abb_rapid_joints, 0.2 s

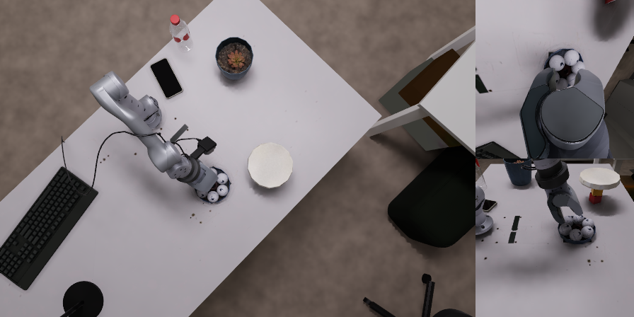R joints -10 94 -54 33 8 -14, 321 -23 81, 29 8 -95, 95 8 30, 49. Camera 424 42 1324, -5 5 -100, 74 68 0
MoveAbsJ [-10.2,93.9,-53.7,33.2,7.9,-14.3], vmax, fine, tool0;
g_MoveTo 48.6;

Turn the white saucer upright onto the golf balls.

MoveAbsJ [-11.1,91.6,-51.5,24.4,18.7,-16.4], vmax, fine, tool0;
g_MoveTo 43.4;
